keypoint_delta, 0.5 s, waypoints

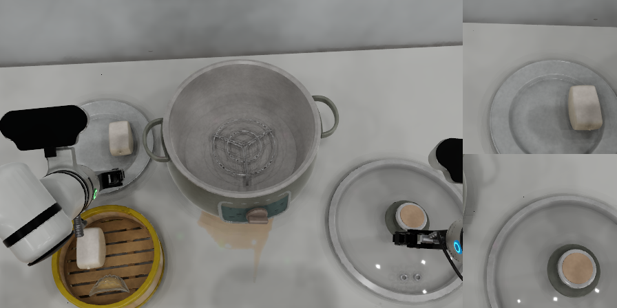R 279 684 195, 3 96 27, 100 0 -10, 62. L -211 719 312, -6 86 51, 99 0 11, 44. Camera 796, 0 90 44, 100 0 0

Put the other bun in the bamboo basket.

R500500500496500500505500500 L504504522505501501496501499
